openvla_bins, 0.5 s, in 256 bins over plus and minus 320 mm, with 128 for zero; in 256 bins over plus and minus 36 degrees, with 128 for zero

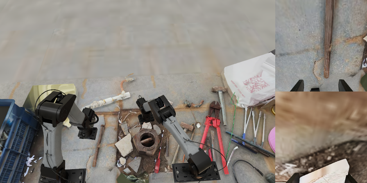R 64 233 1291, 2 56 83, 96 -25 14, 61. L -293 287 1066, 1 56 83, 100 7 -6, 49. Camera 1201, -1 -55 -83

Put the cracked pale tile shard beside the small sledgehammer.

127 120 121 131 126 129 148 128 128 128 128 128 128 139
